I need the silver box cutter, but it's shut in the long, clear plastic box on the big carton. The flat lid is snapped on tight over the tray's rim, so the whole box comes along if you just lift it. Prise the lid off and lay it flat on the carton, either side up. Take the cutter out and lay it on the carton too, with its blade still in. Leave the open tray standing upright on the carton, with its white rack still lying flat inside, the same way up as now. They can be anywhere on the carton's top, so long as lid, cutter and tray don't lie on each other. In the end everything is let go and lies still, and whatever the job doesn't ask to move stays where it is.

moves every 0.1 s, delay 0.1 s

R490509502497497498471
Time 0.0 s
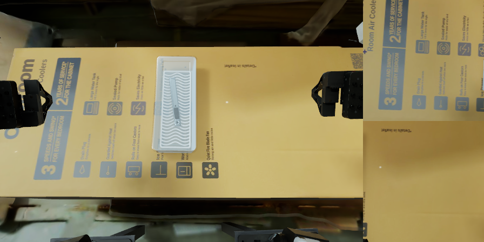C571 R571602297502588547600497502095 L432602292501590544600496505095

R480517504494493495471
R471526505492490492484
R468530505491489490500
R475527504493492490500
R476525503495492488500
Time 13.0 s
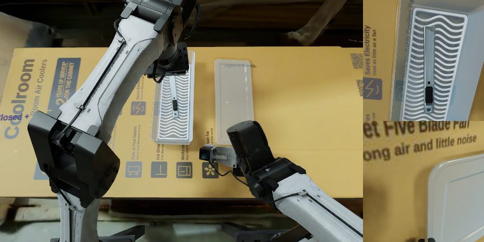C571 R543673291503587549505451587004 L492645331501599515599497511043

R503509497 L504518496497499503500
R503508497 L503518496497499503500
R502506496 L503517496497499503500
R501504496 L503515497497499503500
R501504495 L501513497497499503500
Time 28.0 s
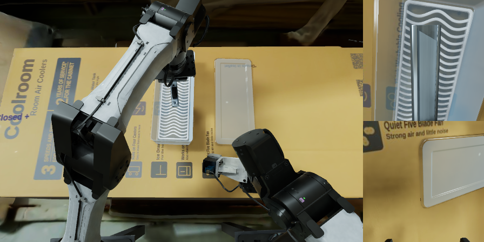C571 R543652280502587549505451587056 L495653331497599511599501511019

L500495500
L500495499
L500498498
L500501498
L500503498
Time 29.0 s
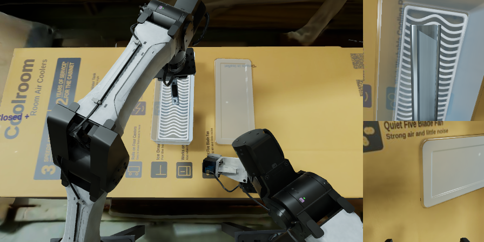C571 R543652280502587549505451587056 L495651332498599514599500511019

L500502499
L500502499
hold
L486501500499502500490
L471500502499505500490
L473498502500505500490
L466493506502505499490
L466490507504507498490
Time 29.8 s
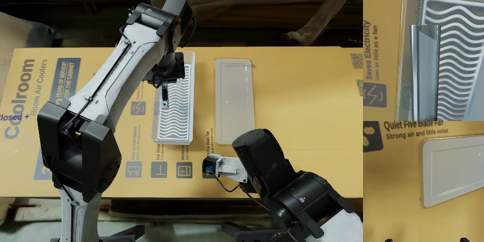C571 R543652280502587549505451587056 L489654330497600509600503509019

L466491505503509498490
L463500506503509498490
L464509508503510498490
L474512506502509498490
L487521507503507498490
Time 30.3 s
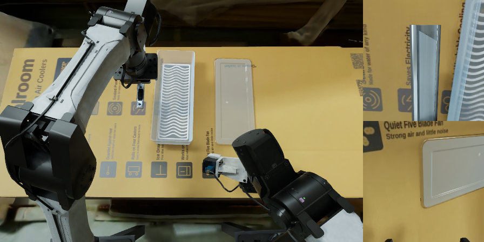C571 R543652280502587549505451587056 L472655330498600510600502502019

L499528508504506497490
L503526507504504497490
L504529508504503497490
L505532511505502497490
L504527509503502498490
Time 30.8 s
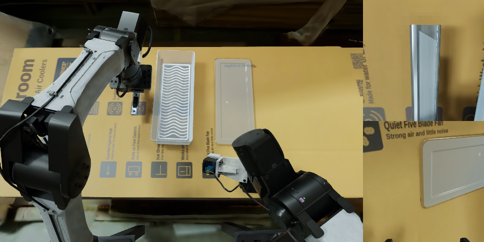C571 R543652280502587549505451587056 L469666330499599510600502498019

L504524508502501498490
L504522508
L503525504
L502526501
L502522501
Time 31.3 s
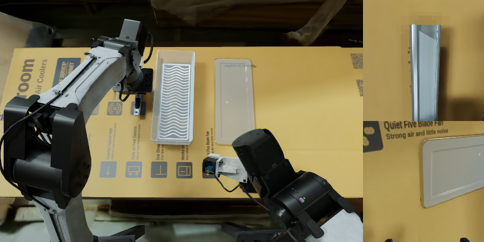C571 R543652280502587549505451587056 L469672332500599514600501498019

L502517501
L502514501498501499504
L502513500
L502513499498501499519
L502513499497501499518
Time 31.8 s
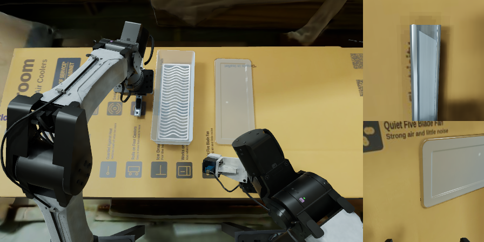C571 R543652280502587549505451587056 L469673332500599515600501498022

L501501499498501500512
L500488498
L500464500
L501445502
L498432498501500499531
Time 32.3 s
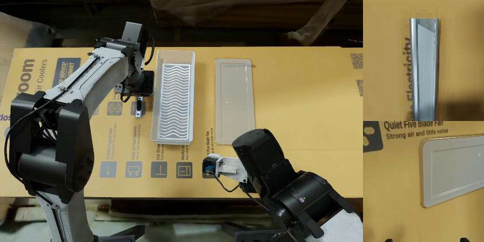C571 R543652280502587549505451587056 L469674331500599511600501497036

L494427489501500499531
L486429473500500500516
L478431463
L474437458
L474445457
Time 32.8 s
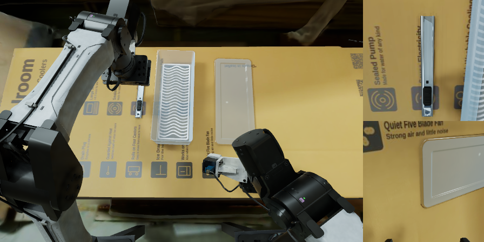C571 R543652280502587549505451587056 L467650328501599514600500497066

L482466467
L490482478
L496493486
L497495490
L498494493
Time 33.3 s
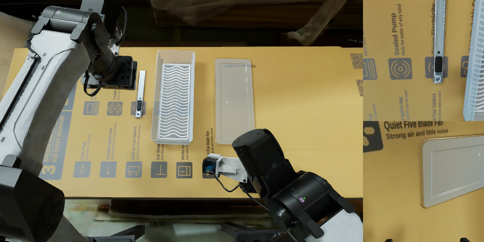C571 R543652280502587549505451587056 L462640320500599513600500497066

L498493495
L498493497
L498493498
L499496500
hold
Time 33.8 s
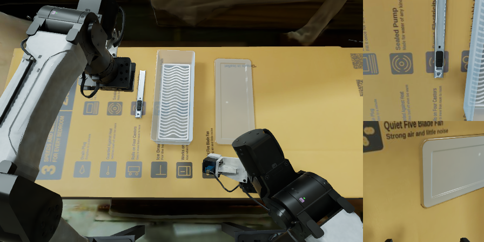C571 R543652280502587549505451587056 L461639319500599512600500497066

hold
hold
hold
hold
hold
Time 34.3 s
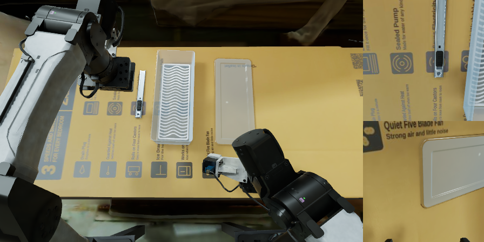C571 R543652280502587549505451587056 L461638319500599513600500497066

hold
hold
hold
hold
hold
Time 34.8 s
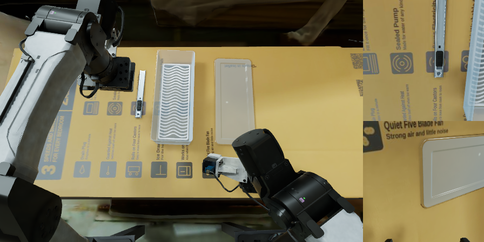C571 R543652280502587549505451587056 L461638319500599513600500497066

hold
hold
hold
hold
hold
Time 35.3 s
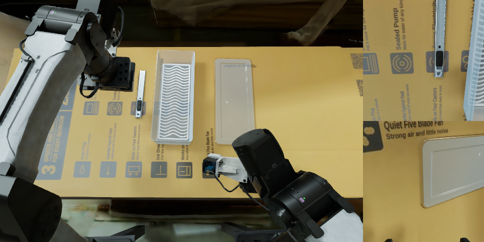C571 R543652280502587549505451587056 L461638319500599513600500497066

done
